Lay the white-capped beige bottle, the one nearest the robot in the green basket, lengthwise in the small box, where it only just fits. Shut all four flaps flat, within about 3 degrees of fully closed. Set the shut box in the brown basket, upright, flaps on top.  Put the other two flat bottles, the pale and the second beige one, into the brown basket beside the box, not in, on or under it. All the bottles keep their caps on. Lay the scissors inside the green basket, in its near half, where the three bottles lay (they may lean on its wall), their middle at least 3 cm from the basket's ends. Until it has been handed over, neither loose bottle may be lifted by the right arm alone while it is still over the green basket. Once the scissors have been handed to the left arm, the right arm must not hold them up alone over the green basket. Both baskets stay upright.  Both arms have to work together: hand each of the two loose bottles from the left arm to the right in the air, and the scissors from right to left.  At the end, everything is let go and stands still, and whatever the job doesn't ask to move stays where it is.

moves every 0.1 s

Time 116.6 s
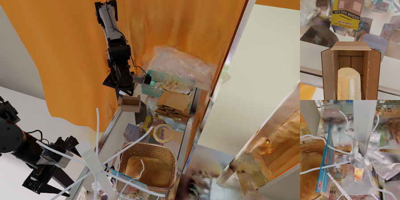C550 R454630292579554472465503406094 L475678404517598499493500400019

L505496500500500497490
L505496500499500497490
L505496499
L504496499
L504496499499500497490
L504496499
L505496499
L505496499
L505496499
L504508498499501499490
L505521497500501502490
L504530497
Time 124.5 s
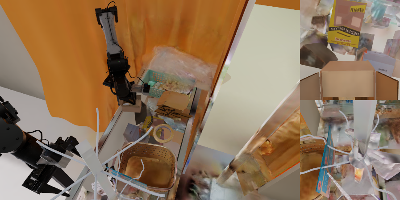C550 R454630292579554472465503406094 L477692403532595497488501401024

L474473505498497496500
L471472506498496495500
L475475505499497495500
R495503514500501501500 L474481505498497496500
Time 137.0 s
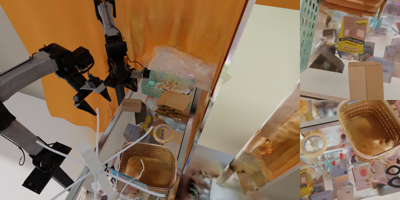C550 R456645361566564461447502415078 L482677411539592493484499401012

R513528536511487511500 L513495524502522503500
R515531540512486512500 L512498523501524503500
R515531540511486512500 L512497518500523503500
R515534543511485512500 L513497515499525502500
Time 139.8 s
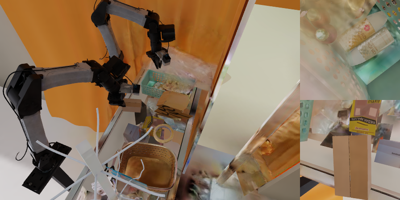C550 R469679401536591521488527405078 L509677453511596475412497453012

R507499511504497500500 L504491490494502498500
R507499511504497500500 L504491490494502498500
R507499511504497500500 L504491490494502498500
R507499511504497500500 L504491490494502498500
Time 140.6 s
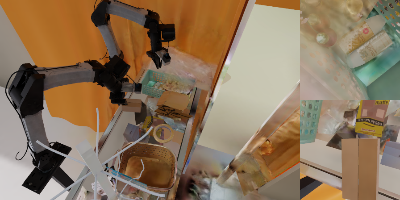C550 R471678404536590525490530405078 L510676452511596473411497454012

L502494493496501499500
L502494493496501499500
L502494493496501499500
L502495493496501499500
L503495493496501499500
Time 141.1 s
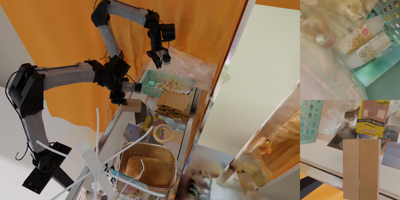C550 R471678404537590525490531405078 L510676452511595472411497454012

L502495494497501499500
L502496495497501499500
L502496496
L501496496
L501497496
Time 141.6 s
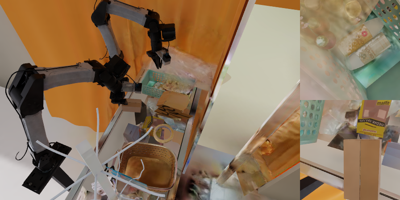C550 R471678404537589526490531405078 L510676452511595471411497455012

L502497496
L502497496
L502497496
L502497496
R501514501497500502500 L502497496
R502527502494499504500 L502497497
R504537503492499505500 L501498498
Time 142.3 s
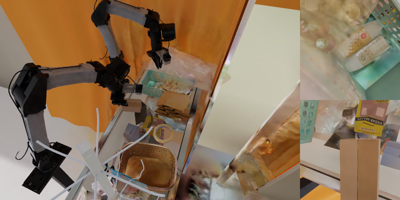C550 R471681404535591524490529405078 L510676451511595470411496455012

R505536503492499505500 L501499499
R506522503494500502500
R508513503496500500500
R508510503497500499500
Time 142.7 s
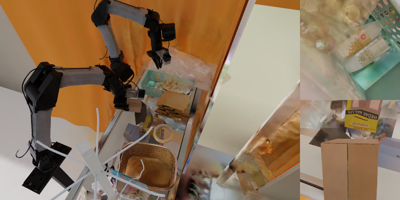C550 R472692405529594518490522403078 L510675451511595470411496455012

R508512502497500499500
R507511500497501499500
R506509500497501499500
R507507500497501499500
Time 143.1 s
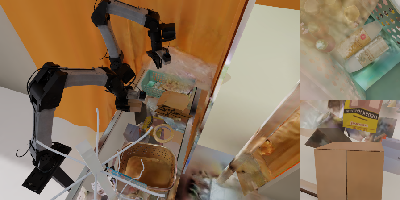C550 R472696405528595517490520403078 L510675451511595469411496455012

R508506500497501499500
R508508500497501499500
R507509499497501499500
R506507499497501499500
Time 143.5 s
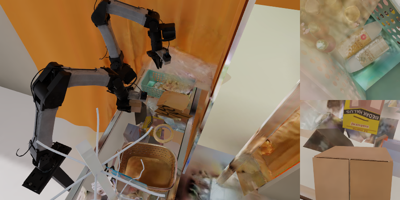C550 R473699406527595516490519402078 L511675451511595469411496455012

R505504498497501498500
R505501498498501498500
R505500498
R504500497
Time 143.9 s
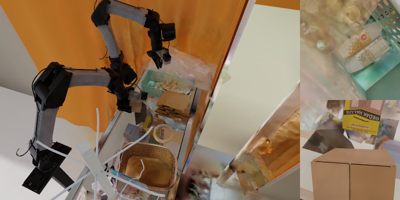C550 R474699407527595516490519402078 L511675451512594469411496455012

R503500497
R503501497
R503500497
R503500497
R503501497
R502501497
R503501497
R503500497
R503501497
R502501497
R502501497497500499500
R503501497
R503500496
R503501496
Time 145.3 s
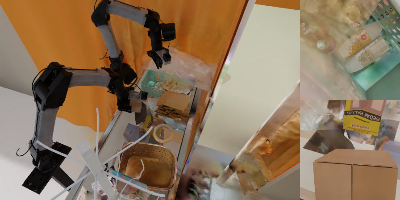C550 R474699407527595516490519402078 L511675451512594469411496455012

R502501497
R502501497
R503501497
R503501496498501499500
R503501496497501499500
R502501497
R502501497
R502501496498501499470 L500500500500500500530
R503501496498501499470 L500499500500500500530
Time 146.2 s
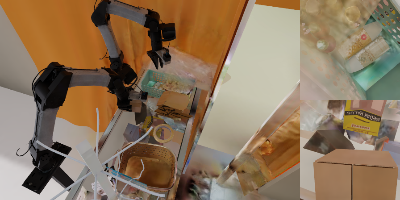C550 R474699407528595516491519402061 L511675451512594469411496455034

R502501496497501499483 L500500500500500500516
R502501497497501499491
R502501496497501499491
R502501496497502499491
R501486493500503499490
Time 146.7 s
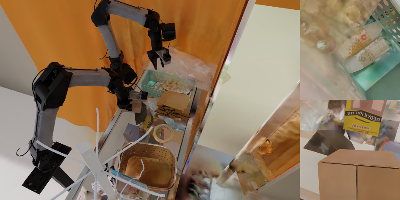C550 R474699407528595516491519402057 L511675451512594469411496455042

R500471491502504498490
R500467490503505498490
R500454487505508497490
R503448482506512496490
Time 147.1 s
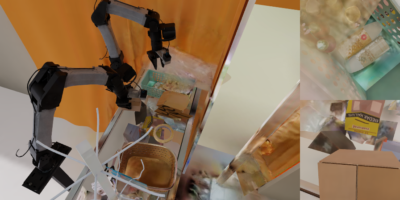C550 R474693405529594517489522403057 L511675451512594469411496455042

R503453481505513496490
R506459475503519497490
R509464469501524497490
R514468463498528496490
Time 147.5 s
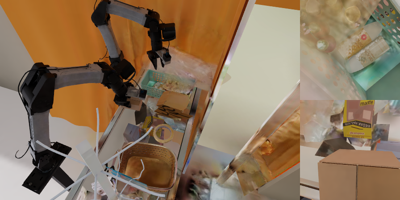C550 R475684401533593517477525406057 L511675451512594469411496455042

R517467460497530495490
R518466460497531494490
R517467460497532494490
R517468458496532494490 L499501498501507500500
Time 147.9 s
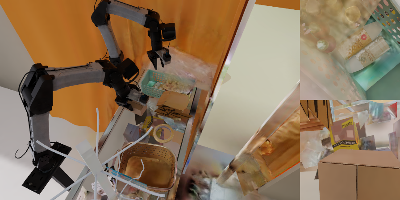C550 R482678390538592504451523416057 L511675451512594469411497455042

R516469457495532494490 L498503495502514501500
R516471453494532495490 L497504494503521502500
R515475450493532496490 L495506492503524502500
R515482446492531498490 L493506492503525502500
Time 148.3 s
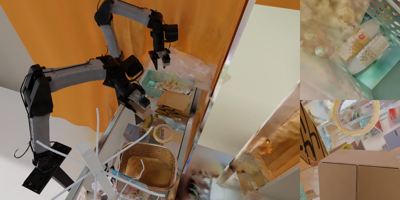C550 R489669380542590491431526433057 L512676450507595470404498471042

R514488445492529499490 L491506492503524502500
R509492451492524501490 L492504494502520503500
R508493452492520501490 L492504495502519503500
R509492452492518501490 L492504495503518503500
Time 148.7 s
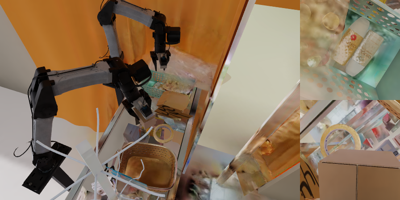C550 R495667367538590480417524449057 L512677449501596471401498490042

R511492449492517502490 L492505495503518503500
R508494458492513502490 L492504496503514503500
R507495457492511502490 L492505498503514503500
R505497456492509503490 L492505498503515503500
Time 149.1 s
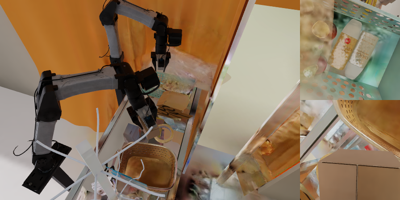C550 R500666355534590473411521459057 L511678447496596471400497504042

R508497452492508504490 L492505497504516503500
R507497460493506504490 L492505499504513503500
R507497458492505504490 L492505499504514503500
R506498458492504505490 L491505500505514503500
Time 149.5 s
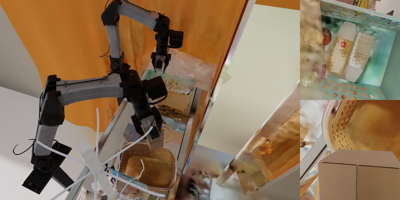C550 R504666344530590469408519465057 L511678446493596473401497515042

R507498455492504505490 L492505499505516504500
R505498462493503505490 L491505500505513504500
R503498463493503505490 L491505501504512504500
R501498469493502505490 L491505502504511504500
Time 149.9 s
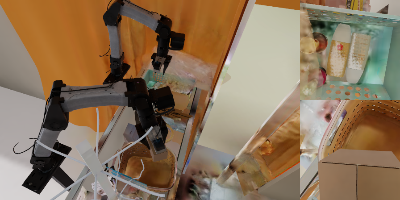C550 R508666332527590466406516469057 L511679445489596476404497528042

R501498472493502505490 L491504501504510504500
R500498476493502505490 L492504501504509504500
R499498479494502504490 L491504501504508504500
R498498479494502504490 L491503502504506504500
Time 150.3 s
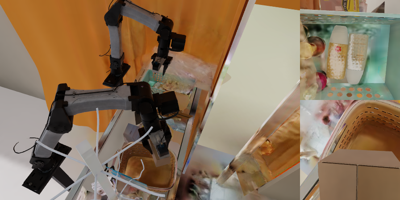C550 R510667328525590464406514470057 L511680445487597477406496535042

R497497480494502504490 L491503502504506504500
R498497481494502504490 L491503502504505503500
R497498482494502504490 L492504502504505504500
R496498482494502504490 L492504502504505504500
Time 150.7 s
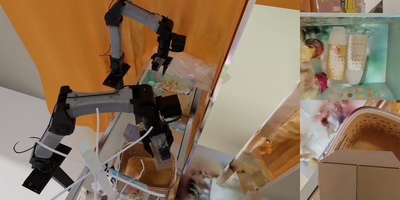C550 R511667325523590464405512470057 L511680445487597478408496538042

R495498484494502503490 L492504503504504504500
R495497487494501503490 L492503503504503504500
R495497490494501503490 L491503503504503504500
R495497491495501502490 L491502503504502504500
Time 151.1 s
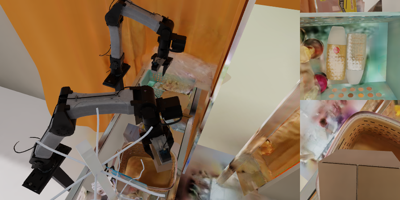C550 R511667323523590463405512470057 L511680445486597479408496540042

R495498491495501502490 L492503503503502504500
R495498491495501502490 L492503503503502504500
R495498491495501502490 L492503503503502504500
R495498491495502502490 L492503503503501504500
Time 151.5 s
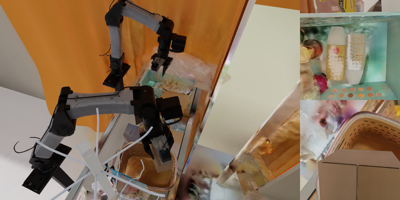C550 R511667323523590463405511470057 L511680445486597479409496540042

R495498491495502502490 L492503503503501504500
R495498491495502502490 L492503503503501504500
R495498491495502502490 L492503502503501504500
R495498491495502502490 L492503502503501504500
R496498492496502502490 L492503503503501504500
R497499494497501501490 L492503503503501504500
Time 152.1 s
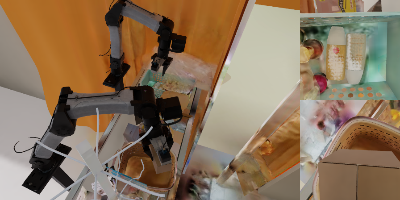C550 R510666322521589460405509470057 L511680445486597479409496540042

R498499496 L492503503503501504500
R499499498 L492503503503501504500
L492503503503501504500
L493502502503501503500
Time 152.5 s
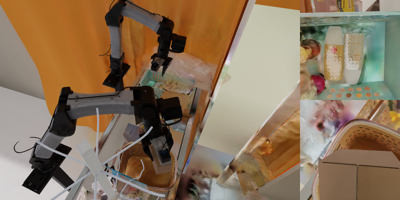C550 R510666321521589459405509470057 L510680445485597480409494541042

L494502502502501503500
L496501501
L497501501
L498501501
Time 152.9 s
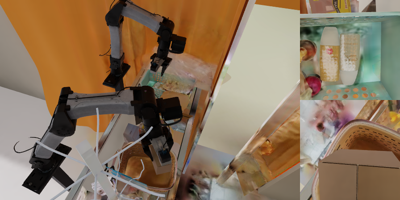C550 R510666321521589459405509470057 L509680445483597481409492541042

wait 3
R498514500500501501490 L495514498499501502500
R498528500 L492527495496502504500
R499538500502503500490 L489539492494502505500
R503535501503504496490 L490542489492502505500
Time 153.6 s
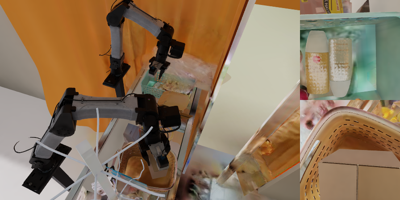C550 R507678320514590458404501471057 L506688445477595481410487542042

R509526500507510491490 L496536489492501502500
R510523499510515489490 L500531489493501499500
R511518499513521488490 L502526491494500498500
R509520500515523489490 L501524492495500498500
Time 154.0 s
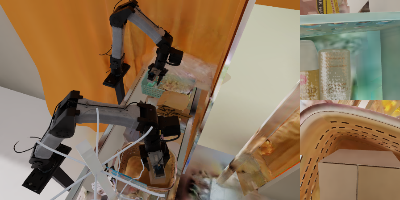C550 R508685317514591460401509485057 L504698444475594478411487544042

R507523503515522491490 L501521493496500498500
R505528505514520493490 L501517493496500498500
R503526507511514496490 L501512494496500499500
R503524508509509497490 L498512495
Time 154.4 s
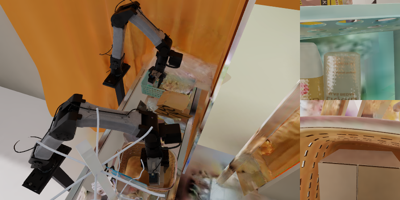C550 R509690316513593466401516504057 L505702443477594476411490544042

R504521508507505498490 L496512497
R504519507506503499490 L495511497
R503516506505502499490 L497508496
R502516506505502500490 L497505496
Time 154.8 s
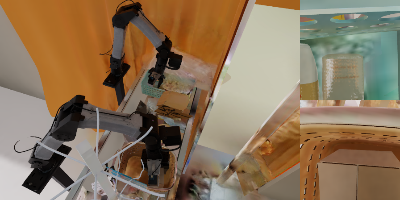C550 R509694316514593467402517507057 L505704443476594476411489544042

R501516506505501500490 L497504496
R502517506504501500490 L497503497
R501518506504501500490 L497503497
R501515506504500500490 L497503496
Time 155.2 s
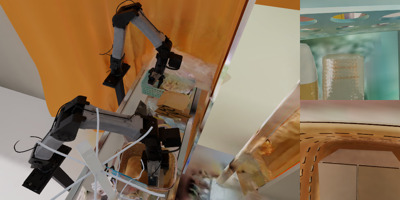C550 R509696316514593467402517508057 L505704443476594476411489544042

R501512506504500500490 L497503496
R502509506504500500490 L497503496
R502508506504500500490 L497503497
R501508506504500501490 L497503497
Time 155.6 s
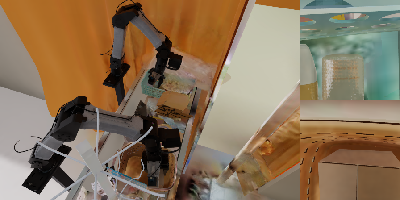C550 R510697316514593467402518508057 L505704443477594476411489544042

R501508506504500501490 L497502497
R501508506504500501490 L497502497
R501508506504500501490 L497502497
R501507506504500501490 L497502497
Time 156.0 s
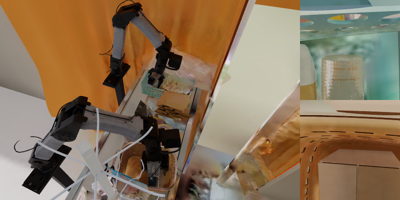C550 R509698316514594468402517508057 L505704443477594476411489544042

R501506505504500500490 L498502497
R501503504 L498501497
R501503505 L498501497
R501503504 L498501497
